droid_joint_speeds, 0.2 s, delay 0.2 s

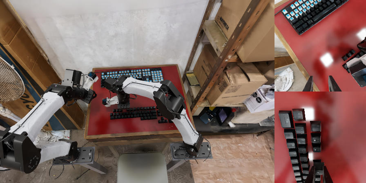R joints 54 126 103 -63 1 -38, 258 44 43, 4 3 -100, 100 4 4, 14. L joints -14 69 53 -43 11 17, 285 207 147, 45 -30 -84, -56 -83 0, 26. Camera -164 -28 853, 54 -1 -84, -4 -100 -1

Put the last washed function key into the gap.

[0.00, 0.02, 0.00, 0.00, 0.00, 0.00, 0.89, 0.00, 0.00, 0.00, 0.00, 0.00, 0.00, 0.72]
